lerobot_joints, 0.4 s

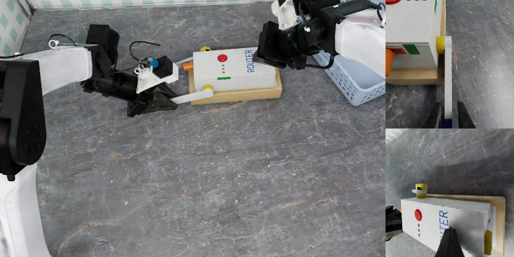R joints 21 127 102 -32 -24 30, 495 -49 101, 34 54 -77, 6 -83 -56, 0. L joints -5 129 85 -36 51 77, 426 140 35, 6 -78 -62, -100 -8 0, 21. Camera -1 5 713, 47 11 -88, 6 -99 -9
{"right_j1.pos": 20.9, "right_j2.pos": 126.9, "right_j3.pos": 102.3, "right_j4.pos": -31.8, "right_j5.pos": -23.5, "right_j6.pos": 30.0, "right_grip.pos": 0, "left_j1.pos": -5.1, "left_j2.pos": 128.9, "left_j3.pos": 85.4, "left_j4.pos": -35.9, "left_j5.pos": 51.1, "left_j6.pos": 77.2, "left_grip.pos": 23}

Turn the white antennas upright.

{"right_j1.pos": 21.0, "right_j2.pos": 127.5, "right_j3.pos": 103.4, "right_j4.pos": -33.7, "right_j5.pos": -23.1, "right_j6.pos": 29.7, "right_grip.pos": 0, "left_j1.pos": -5.1, "left_j2.pos": 128.9, "left_j3.pos": 85.4, "left_j4.pos": -35.9, "left_j5.pos": 51.1, "left_j6.pos": 77.2, "left_grip.pos": 14}
